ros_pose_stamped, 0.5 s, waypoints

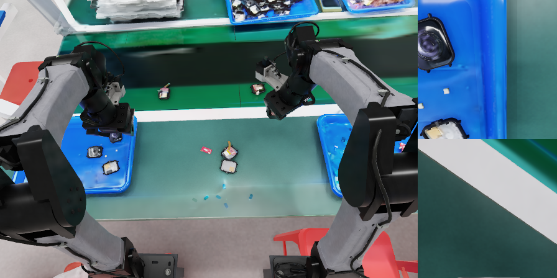R 396 -149 96, 16 17 -97, 59 -81 -4, 44. L 327 270 108, 4 0 -100, 1 -100 0, 62. Camera -3 0 702, 46 5 -89, 2 -100 -5
right_pose: {position: {x: 0.3964, y: -0.1486, z: 0.0960}, orientation: {x: -0.945, y: -0.306, z: -0.103, w: 0.055}}
right_gripper: {position: 0.0439}
left_pose: {position: {x: 0.3271, y: 0.2700, z: 0.1080}, orientation: {x: 1.000, y: 0.005, z: 0.020, w: 0.001}}
left_gripper: {position: 0.0616}

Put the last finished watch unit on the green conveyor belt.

right_pose: {position: {x: 0.5213, y: -0.2469, z: 0.0609}, orientation: {x: -0.986, y: -0.118, z: -0.117, w: -0.008}}
right_gripper: {position: 0.0381}
left_pose: {position: {x: 0.3296, y: 0.1184, z: 0.0974}, orientation: {x: 0.969, y: 0.231, z: -0.078, w: 0.042}}
left_gripper: {position: 0.0623}
